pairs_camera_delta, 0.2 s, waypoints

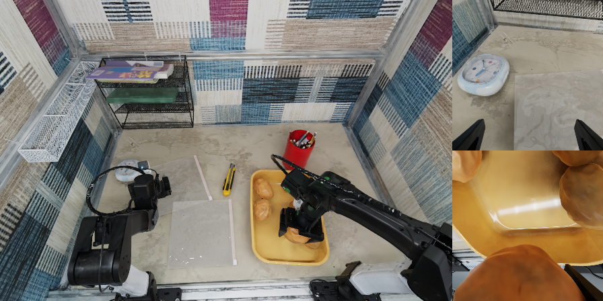R 208 263 763, -17 74 65, 97 25 -4, 79. L -286 117 944, -22 -35 91, 97 -19 17, 94. Camera 885, 0 -64 -77

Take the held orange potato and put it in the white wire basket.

R: position x=-40 y=-32 z=-12 rotation rx=+2.3 ry=-11.1 rz=+9.3 grip=-41 | L: position x=+24 y=-8 z=-32 rotation rx=-1.2 ry=+9.5 rz=+6.9
